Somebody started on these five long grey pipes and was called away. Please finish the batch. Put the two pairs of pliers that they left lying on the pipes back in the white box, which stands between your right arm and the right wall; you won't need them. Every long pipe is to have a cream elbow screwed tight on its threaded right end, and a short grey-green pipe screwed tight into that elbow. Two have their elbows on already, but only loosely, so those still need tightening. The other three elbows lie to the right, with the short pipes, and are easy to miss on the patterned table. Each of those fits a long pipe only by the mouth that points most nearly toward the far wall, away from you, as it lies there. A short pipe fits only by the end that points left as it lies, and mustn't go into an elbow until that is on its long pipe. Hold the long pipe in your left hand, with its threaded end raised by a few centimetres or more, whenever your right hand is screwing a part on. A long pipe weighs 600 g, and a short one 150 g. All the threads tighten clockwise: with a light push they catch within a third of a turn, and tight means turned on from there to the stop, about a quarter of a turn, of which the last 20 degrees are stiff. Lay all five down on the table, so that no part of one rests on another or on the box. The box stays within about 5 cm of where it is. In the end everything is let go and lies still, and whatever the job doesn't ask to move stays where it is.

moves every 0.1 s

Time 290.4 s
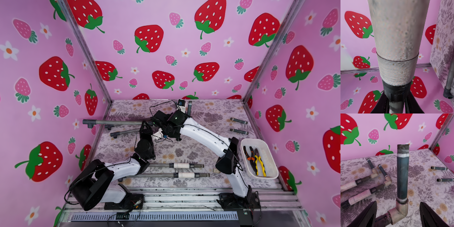C550 R518657374538547580592488463062 L459666373478495597484599501021

R532504465493497510500 L515532516479494496490
R519502477495498510500 L508528511483495498490
R516508477494497510500 L508527509483495498490
R517513475493497509500 L508528510483494498490
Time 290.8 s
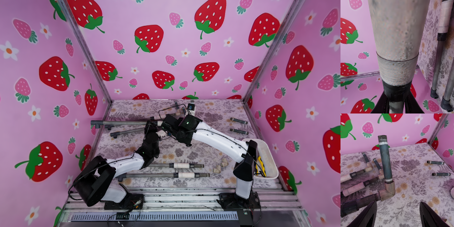C550 R525657367534552578593491465062 L464672377477509597488599488021

R525517468491496508500 L511527513481493498490
R518508475494497509500 L506521508486494498490
R518508476494497510500 L504521506485493498490
R519514475493497509500 L504523506484493498490
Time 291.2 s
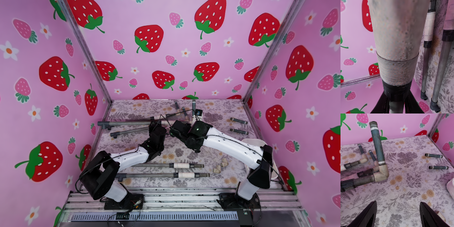C550 R534662359531558575594492468062 L470678382476525594493596473021

R525523469491496508500 L508524510482492499490
R517516476493497507500 L504519505486493500490
R516516477493496508500 L502520503485493500490
R516521477493496508500 L501522503484492501490
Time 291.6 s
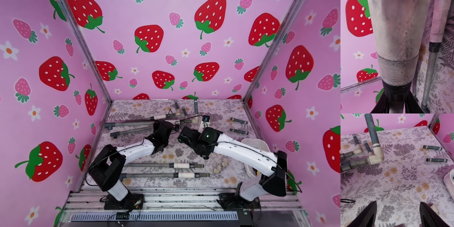C550 R541667351527563572595494470062 L475684386476538589499592460021

R523530471490495507500 L503523507482492501490
R516520478492496506500 L499517503486492502490
R513520480493496507500 L496517501486492502490
R514526479492495506500 L495518501484492503490
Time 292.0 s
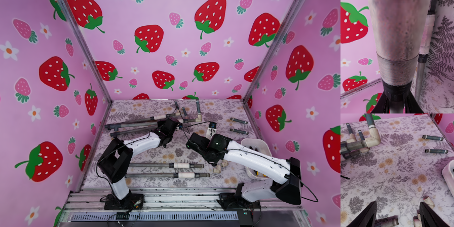C550 R548674345523568569596495472062 L481689389477551583504586449021

R520535474490495505500 L498520505483491503490
R514525480492495505500 L494515501486492504490
R512524482492495506500 L491517499485492504490
R514528481492495506500 L489519499483492505490
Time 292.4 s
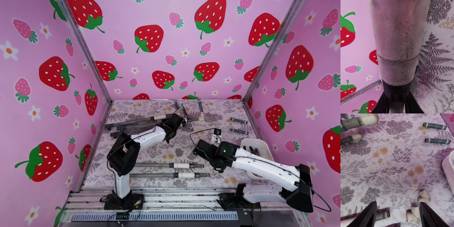C550 R553682339520573565597496475062 L487695393479562575510578438021

R518534478491495506500 L490520503483491505490
R514527481492495506500 L488516500485492506490
R509522484493495506500 L483515494486493507490
R507521486493496505500 L479514490486494508490
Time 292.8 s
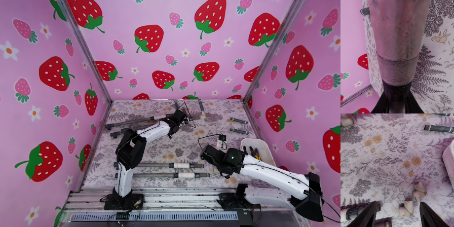C550 R559689334516577562597498478062 L491700396480571567515570430021

R507521486493496504500 L478513490487494509490
R507519488494496504500 L478511491489494509490
R505516489495496504500 L477509491490494509490
R504514491496496504500 L477507491491495510490
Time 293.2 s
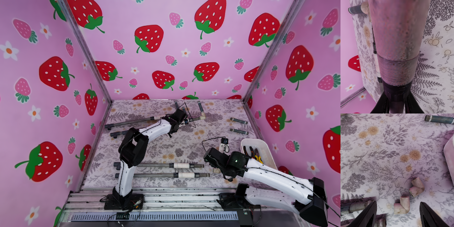C550 R562693331514579559598498479062 L492704396481576562517565426021

R502513491496497503500 L477505492491495510490
R502513492496497503500 L477504492492495510490
R502513492496497503500 L477504491492495510490
R503513492496497504500 L476504490492496510490
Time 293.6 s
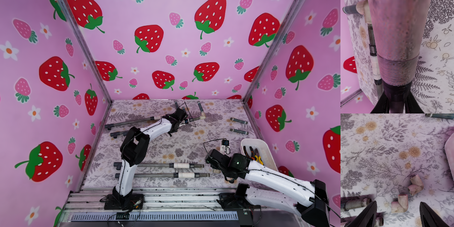C550 R563696329513580558598498480062 L492706396481579559519562424021

R502510493496497503500 L476503490492496511490
R500508495496497503500 L475501490493496511490
R498506495497497503500 L475500491494496512490
R498506496497498502500 L475499490495496512490
